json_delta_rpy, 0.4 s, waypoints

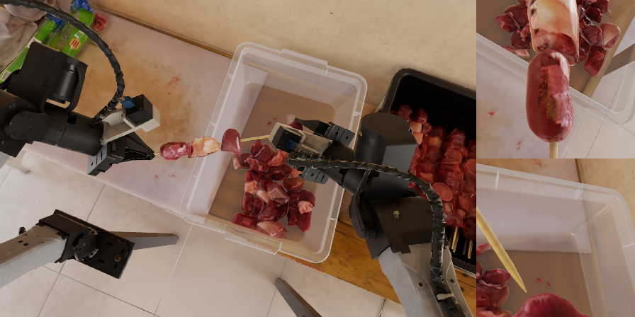R 355 -37 212, 40 71 -58, 88 -11 47, 45. L 217 194 218, 17 -66 -73, -81 -51 27, 3. Camera 148 -7 742, 23 9 -97, 38 -93 0

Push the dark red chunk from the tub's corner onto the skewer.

{"right": {"position": {"x": -5.2, "y": 8.3, "z": 1.1}, "rotation": {"roll": -0.2, "pitch": -0.4, "yaw": 0.6}, "grip": 0.43}, "left": {"position": {"x": -0.1, "y": -0.4, "z": 0.2}, "rotation": {"roll": -0.2, "pitch": -0.1, "yaw": -0.1}, "grip": 0.00}}
